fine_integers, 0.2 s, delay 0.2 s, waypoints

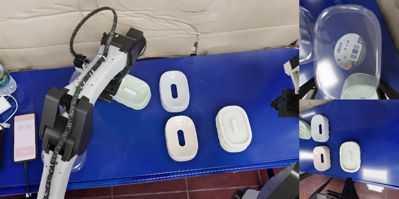R 247 -358 196, 37 32 -87, -1 -94 -34, 0. L 412 93 57, 10 40 -91, 91 -40 -7, 89. Camera -27 -8 932, 40 -4 -92, -10 -100 0
24680,-35768,19604,-27458,1113,-5293,0,41224,9299,5709,-23706,-15189,-4471,8858

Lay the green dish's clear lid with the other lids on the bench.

23885,-35061,19700,-27214,1034,-4642,0,42777,13275,6287,-23461,-16273,-4795,6960
